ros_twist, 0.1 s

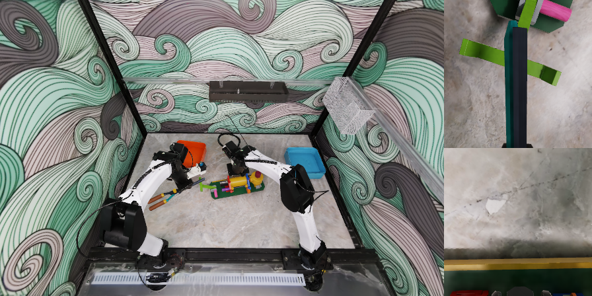R 383 -21 69, 26 4 -96, 20 -98 1, 28. L 271 205 136, 10 -22 -97, -86 -51 2, 12. Camera -135 54 887, 65 0 -76, 1 -100 1

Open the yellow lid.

right_twist: {linear: {x: -0.002, y: -0.009, z: -0.009}, angular: {x: -0.03, y: 0.03, z: 0.02}}
right_gripper: {position: 0.023}
left_twist: {linear: {x: 0.000, y: 0.000, z: 0.000}, angular: {x: 0.00, y: 0.00, z: 0.00}}
left_gripper: {position: 0.000}
